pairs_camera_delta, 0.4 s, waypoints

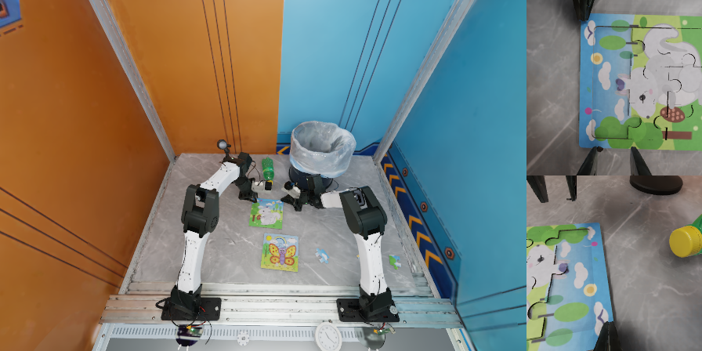R 97 119 1043, -83 14 54, 27 -75 61, 0. L -38 107 999, 40 61 69, -9 77 -63, 24. Camera 897, -1 -64 -77

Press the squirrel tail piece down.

R: position x=+4 y=+14 z=+9 rotation rx=-2.6 ry=+2.2 rz=-0.4 | L: position x=+2 y=+15 z=+24 rotation rx=-0.5 ry=+1.8 rz=-0.2 grip=-1
